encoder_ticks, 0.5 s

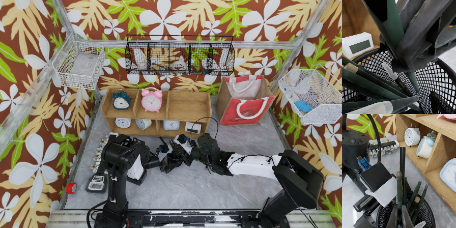R joints 49 94 45 24 -13 -6, 273 67 128, 41 81 -42, 89 -45 -1, 5. L joints -20 117 20 81 48 12, 282 66 47, 34 -92 -19, -94 -35 1, 83. Camera -124 97 872, 64 -1 -77, 0 -100 1
2603,3115,2555,2324,1903,1979,5,1815,3384,2274,2970,2591,2186,83

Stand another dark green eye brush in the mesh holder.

2596,3156,2518,2435,1913,1983,20,1815,3384,2274,2970,2591,2186,78
